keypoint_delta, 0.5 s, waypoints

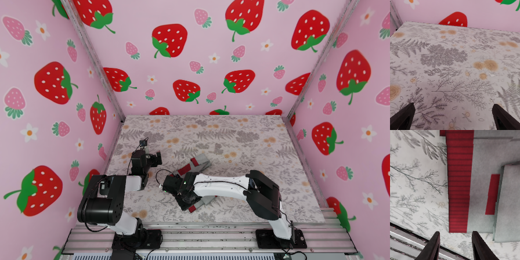R -36 839 272, -5 99 11, 83 -2 56, 38. L -245 806 515, 1 47 88, 100 -8 3, 94. Camera 896, -1 77 64, 100 1 0

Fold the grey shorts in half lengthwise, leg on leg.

R497549500502499504496500496
